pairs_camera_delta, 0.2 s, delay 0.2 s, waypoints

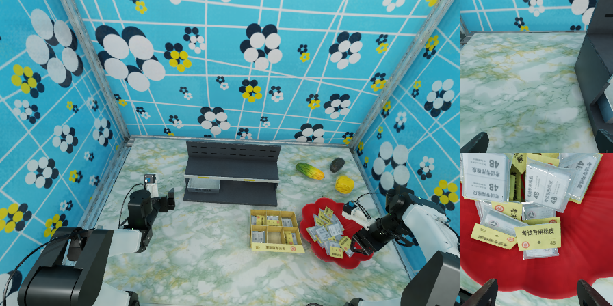R 425 294 709, -15 64 75, 86 -29 42, 69. L -265 142 825, 0 -41 91, 100 2 1, 93. Camera 797, 3 -67 -74

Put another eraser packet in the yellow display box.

R: position x=+4 y=-3 z=+1 rotation rx=+4.9 ry=-6.1 rz=-3.3 grip=-1 | L: position x=+0 y=+0 z=+0 rotation rx=+0.0 ry=+0.1 rz=+0.1
